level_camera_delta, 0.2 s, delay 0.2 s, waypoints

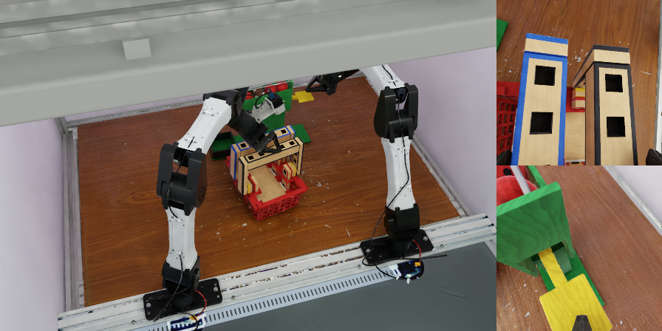R 208 961 1206, -69 71 17, 25 1 97, 0. L 69 932 937, 64 75 15, 46 -22 -86, 89. Camera 1164, 1 74 67, 100 -1 0

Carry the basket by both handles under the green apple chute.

R500500500500499501500 L501497488509502503501
